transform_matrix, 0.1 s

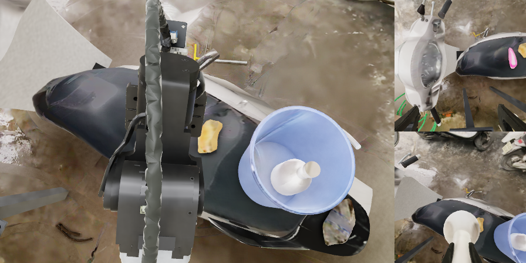R 407 -67 1336, 59 21 -78, 37 -93 3, 18. L 275 271 1321, 48 -1 -87, -3 -100 -1, 93. Camera 280 -104 1853, 16 -6 -99, 44 -89 13
right matrix: 0.724 0.365 0.585 0.407 0.302 -0.930 0.207 -0.067 0.620 0.027 -0.784 1.336; gripper: 0.018
left matrix: 0.874 -0.028 0.485 0.275 -0.028 -1.000 -0.008 0.271 0.485 -0.007 -0.875 1.321; gripper: 0.093

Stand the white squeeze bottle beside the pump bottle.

right matrix: 0.742 0.274 0.612 0.408 0.249 -0.960 0.127 -0.112 0.623 0.058 -0.780 1.357; gripper: 0.000
left matrix: 0.874 -0.028 0.485 0.275 -0.027 -1.000 -0.008 0.271 0.485 -0.007 -0.874 1.321
